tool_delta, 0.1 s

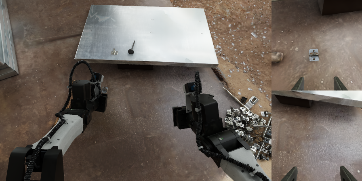R 173 656 258, -12 72 68, 98 0 18, 70. L -146 759 351, 20 73 65, 97 -5 -25, 46. Camera 813, 0 90 44, 100 0 0

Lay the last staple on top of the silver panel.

R500500500500500500501 L512495500506502502499
